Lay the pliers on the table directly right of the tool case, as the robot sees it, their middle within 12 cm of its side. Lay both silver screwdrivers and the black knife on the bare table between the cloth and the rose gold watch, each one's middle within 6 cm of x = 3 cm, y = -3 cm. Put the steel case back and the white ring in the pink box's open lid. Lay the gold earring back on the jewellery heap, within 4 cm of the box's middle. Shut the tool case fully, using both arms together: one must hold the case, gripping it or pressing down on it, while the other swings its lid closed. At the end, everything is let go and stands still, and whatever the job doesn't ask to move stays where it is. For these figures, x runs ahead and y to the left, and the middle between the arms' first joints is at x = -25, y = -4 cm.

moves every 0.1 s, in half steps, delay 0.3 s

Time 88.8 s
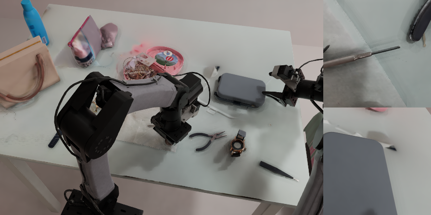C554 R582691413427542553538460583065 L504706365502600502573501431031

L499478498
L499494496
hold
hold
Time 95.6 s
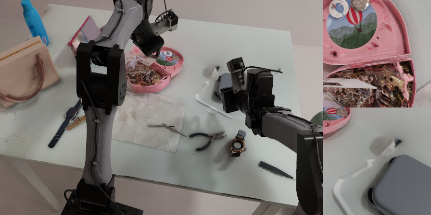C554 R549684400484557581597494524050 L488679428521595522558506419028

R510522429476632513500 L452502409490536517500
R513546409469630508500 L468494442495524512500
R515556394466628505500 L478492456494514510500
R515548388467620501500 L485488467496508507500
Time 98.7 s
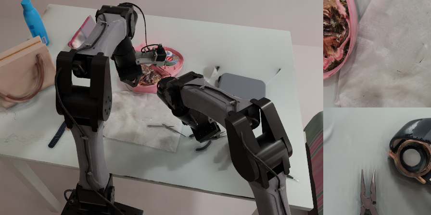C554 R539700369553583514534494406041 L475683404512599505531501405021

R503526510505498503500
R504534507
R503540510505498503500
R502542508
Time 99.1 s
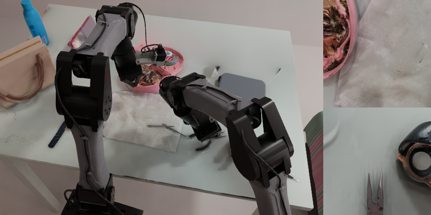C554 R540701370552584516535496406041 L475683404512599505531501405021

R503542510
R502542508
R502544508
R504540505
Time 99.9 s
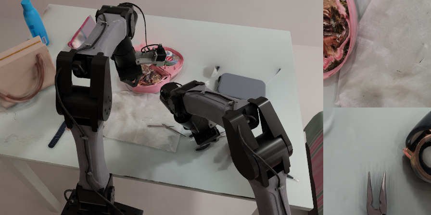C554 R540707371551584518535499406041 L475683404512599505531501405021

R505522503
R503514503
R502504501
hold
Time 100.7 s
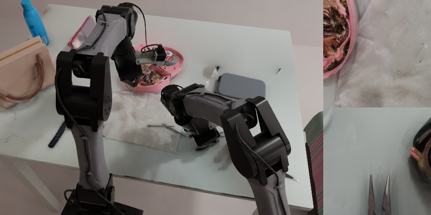C554 R540710371552584519536499407041 L475683404512599505531501405021

hold
R499498498499502502460
R499496498499502502460
R499498496499502502482
R496496495499500502482
R496498495499500502482
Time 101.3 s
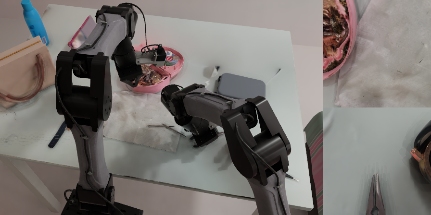C554 R540710372552583519536499407019 L475683404512599504531501405021

R496486495
R496472495
R496452495
R496428495
R496420501
R494414508507500502490
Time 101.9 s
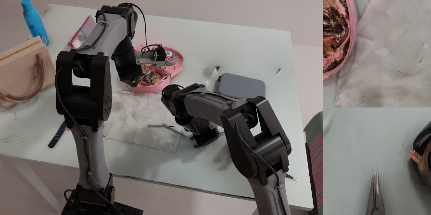C554 R541710371552583518536498407019 L475683404512599504531501405021

R496430507507500502490
R497446505
R499458504
R498460507507500502490
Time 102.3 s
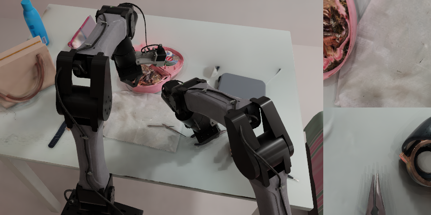C554 R541705371552584516536496407019 L475683404512599505531501405021

R496460509509500502490
R496460509509500502490
R496464509509500502490
R496474507506500500490
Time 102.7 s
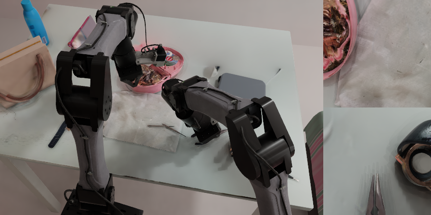C554 R541704370552584515536495407019 L475683404512599505531501405021

R499490502
hold
R504504501
R502504501
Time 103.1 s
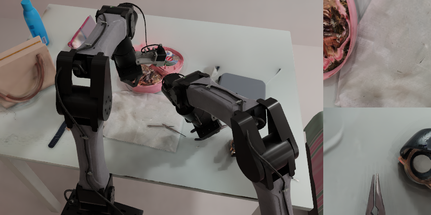C554 R540699371550585518536498407019 L475683404512599505531501405021

R502504501
R502504501
R502504501
R502504501
R502504501
R502504501
R500504500
R500504500
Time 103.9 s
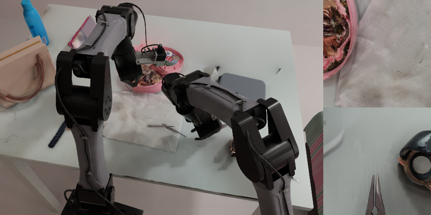C554 R540698371551584518536499407019 L475683404512599505531501405021

R512496515500492500490
R525488531500486500490
R550472561500470500490
R572458590502456501490
R591442612505442503490
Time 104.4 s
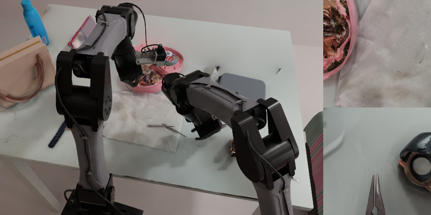C554 R541698372551584518536498407019 L475683404512599505531501405021

R598432623507432502490
R602440624507424502490
R600454622507416502490
R601474611507412504490
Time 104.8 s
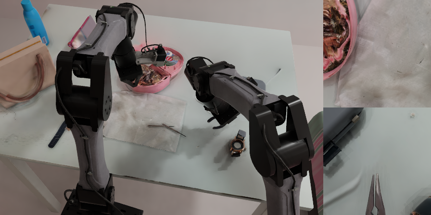C554 R556694383549584523549496413019 L475683404512599505531501405021

R605486602510410506490
R605500589512410507490
R604508586516410506490
R575528577520420505490
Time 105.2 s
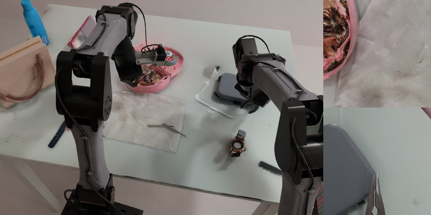C554 R579691396541586532571492430019 L475683404512599505531501405021

R545554573520428505490
R507578564518444505490
R478588558516456506490
R472566551518468505490
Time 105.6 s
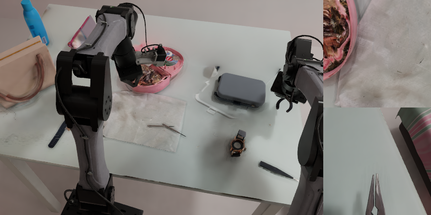C554 R603694401529587540587493452019 L475683404512599505531501405021

R479540551522476504490
R483514552526482503490
R485502550524484504490
R483498544520484505514
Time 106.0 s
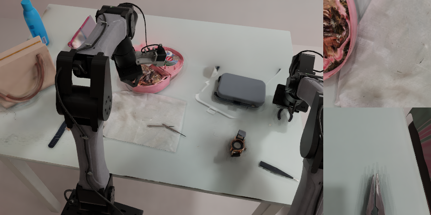C554 R604709402522589541594493465019 L475683404512599505531501405021

R482498540518484505512
R481500538518486505510
R483500538518486505500
R484502533516488506500
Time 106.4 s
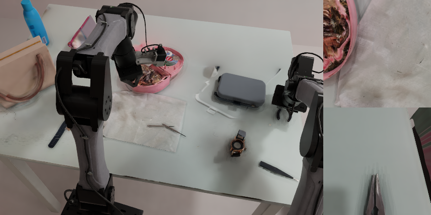C554 R604709404522587544594493466025 L475683404512599505531501405021

R486504525512490505500
R490500517507494504500
R494502508
R497502503
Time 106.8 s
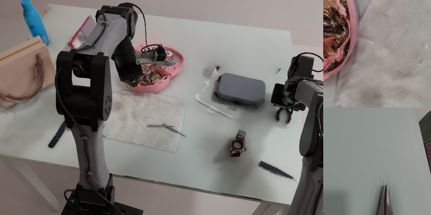C554 R603709407519585549595496470030 L475683404512599505531501405021

hold
hold
hold
hold
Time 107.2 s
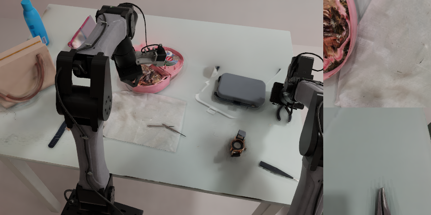C554 R602709409516584552596499472030 L475683404512599505531501405021

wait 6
R502484501500502500509
R504466505500502500509
R505438509500502500512
R505408519502504499508
R497408490502524506500
R488422456497544513500
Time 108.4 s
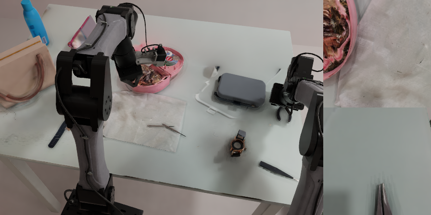C554 R602709408516585550596499472040 L475683404512599505531501405021

R475446409492568523500
R473448387492584525500
R475452372491596527495
R479458371491604527495
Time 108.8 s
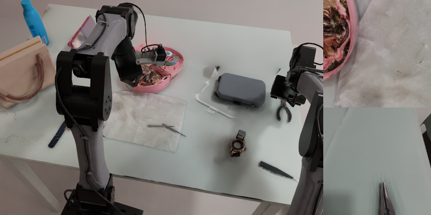C554 R600703407515587546593503463046 L475683404512599505531501405021

R481462368491608527494
R480468365488608526500
R477470361486608526495
R477470361486608525500
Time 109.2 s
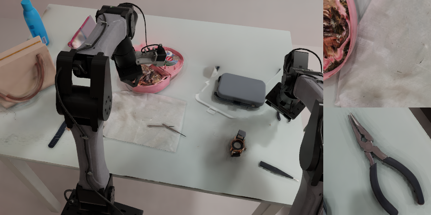C554 R593701389517593532569511429041 L475683404512599505531501405021

R474472358486608526500
R467474358485608527500
R465474364485602529500
R465476371485596529500
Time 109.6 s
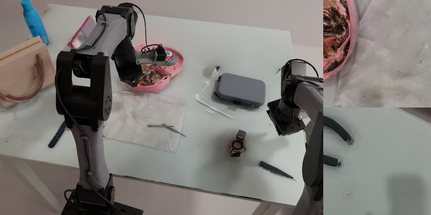C554 R588701371515598516525512404036 L475683404512599505531501405021

R471478392488578524500
R478480411491564519500
R486480442493542512500
R491482459496526507500
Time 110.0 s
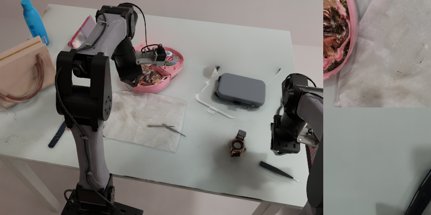C554 R581700353506600504479506402036 L475683404512599505531501405021

R496482470497516503500
R498482471496512501500
R498480471496508501500
R499480473496508501500
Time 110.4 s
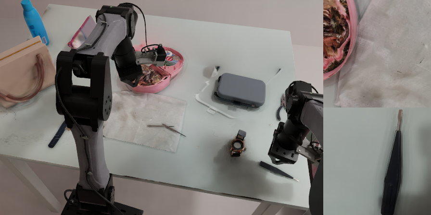C554 R579700348501600502461502408036 L475683404512599505531501405021

R499484475496506501500
R499492482
R499498488
R500500494
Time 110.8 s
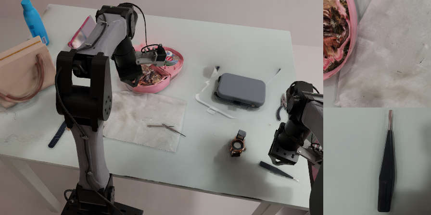C554 R579698346501600502458502409036 L475683404512599505531501405021

hold
hold
hold
hold
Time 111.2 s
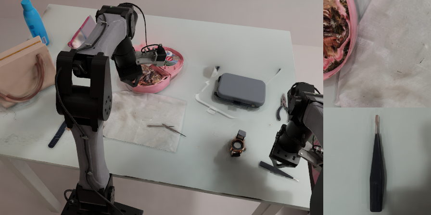C554 R579697344500600499457499410036 L475683404512599505531501405021

R501516504
R503532503502502499500
R504546507
R509552516506504498500
R509552525508502498500
R507552525506502498500
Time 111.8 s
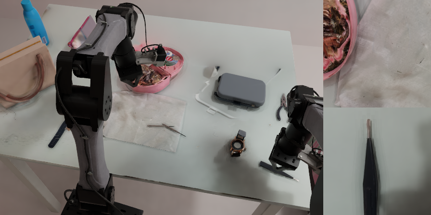C554 R579699342500600497456497410036 L475683404512599505531501405021

R505550526506502498500
R504546524506502498500
R506536521506502498500
R505524517
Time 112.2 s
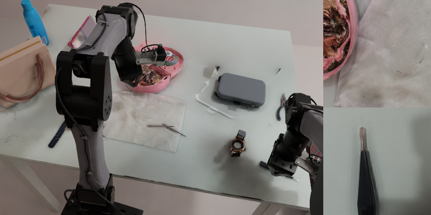C554 R579706342500600497455498411036 L475683404512599505531501405021

R505518517
R504514515
R504514514
R504514514
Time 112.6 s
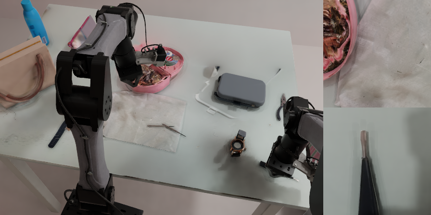C554 R579709342500600499455499411036 L475683404512599505531501405021

R503512512
R502508506
R501504504
hold
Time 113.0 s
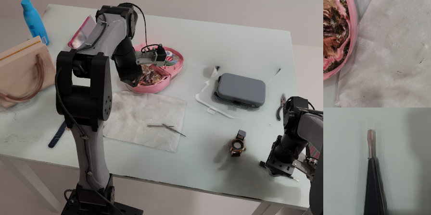C554 R579710343500600500455500411036 L475683404512599505531501405021

hold
hold
hold
R499500498500500500495
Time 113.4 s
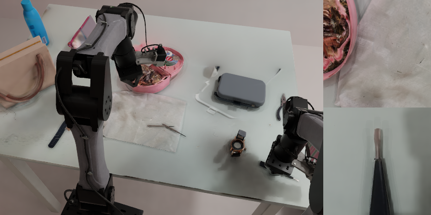C554 R579711344501600501455501411036 L475683404512599505531501405021

R499500498500500500495
R499500498500500500492
R500498500500500500492
R500498500500500500492
R500498500500500500492
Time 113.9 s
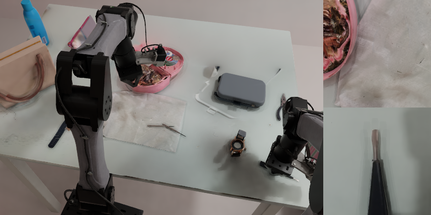C554 R579711344500600500455500411030 L475683404512599505531501405021

R500498500500500500492
R500498500500500500492
R500498500500498500492
R500498500500500500495
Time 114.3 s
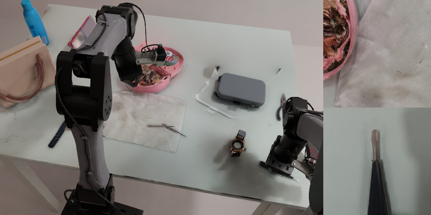C554 R579711344500600500455500411018 L475683404512599505531501405021

R500498500500500500495
R500486500500500500506
R500474500
R500452500
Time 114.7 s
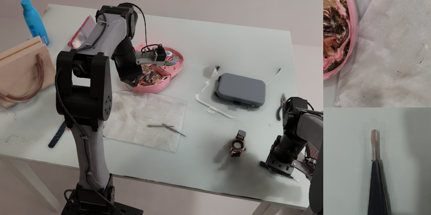C554 R579711344500600500455500411017 L475683404512599505531501405021

R501430502
R501426504
R500432500
R498456492
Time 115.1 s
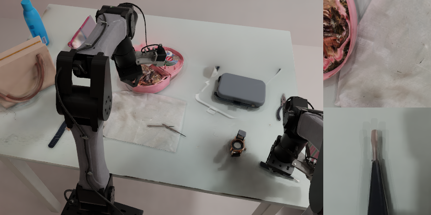C554 R579709344500600499455499411017 L475683404512599505531501405021

R497470490
R498478494
R499478498
R501478502
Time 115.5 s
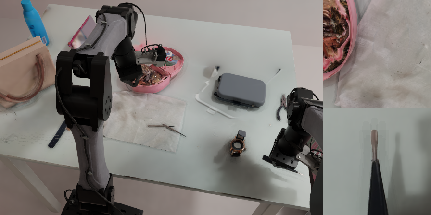C554 R580702344500600500455500411017 L475683404512599505531501405021

R501478502
R501480504
R501486502
R500494500
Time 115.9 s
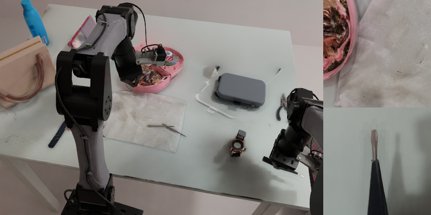C554 R579702344500600499455499411017 L475683404512599505531501405021

hold
hold
hold
hold
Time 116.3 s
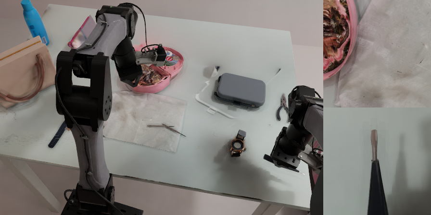C554 R579700344500600500455500411017 L475683404512599505531501405021

R495482504500486500500
R489466505500474500500
R477430508502448499500
R466406505500424500500
R445400503498404499500
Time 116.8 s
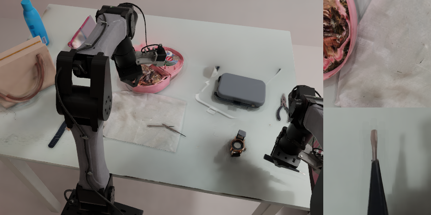C554 R580698344500600500455500411017 L475683404512599505531501405021

R431408498494394500500
R414434495489388499500
R402452498487384497500
R386480506486384495500
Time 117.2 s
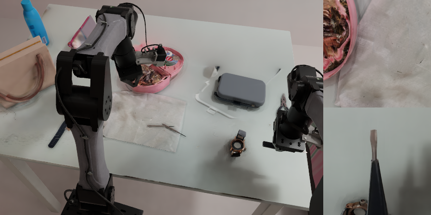C554 R575683349501600505486505401017 L475683404512599505531501405021

R376502515486384495500
R371518523488386495500
R369518529490388494500
R372532533495390495500
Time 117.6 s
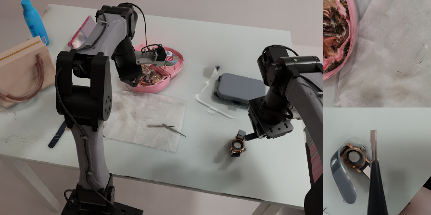C554 R559672351500600505541505409017 L475683404512599505531501405021

R376548532495390495500
R424594519495416495500
R467630515497442497500
R501654512500466500500
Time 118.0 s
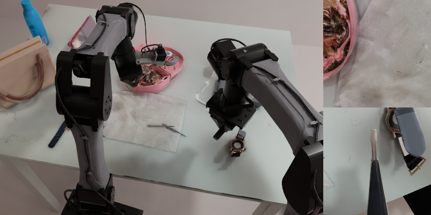C554 R538673355499600502583502444017 L475683404512599505531501405021

R513662517504480501500
R505640528509486504500
R495622535512488505500
R487596535512490505500
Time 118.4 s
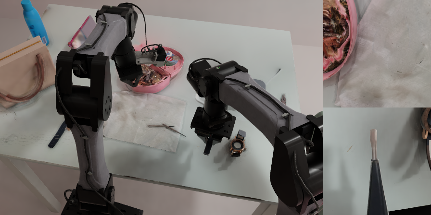C554 R534690353502600495595496468017 L475683404512599505531501405021

R489580528509492504500
R493558521507492502500
R496544516504492501500
R498538509502494499514
